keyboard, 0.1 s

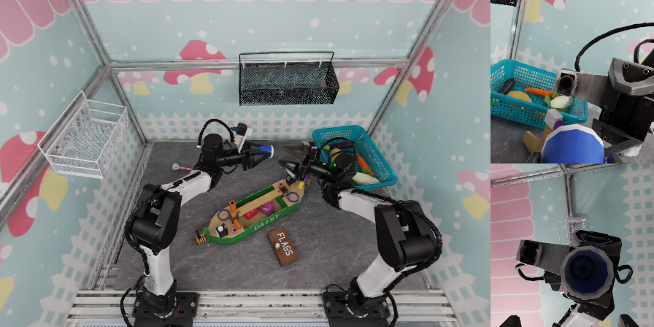R 131 596 514, -92 -12 38, -17 98 -10, 61. L 67 601 538, 98 -2 20, 18 -30 -93, 40. Camera 886, 0 78 63, 100 0 0

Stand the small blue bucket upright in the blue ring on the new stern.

L> x40
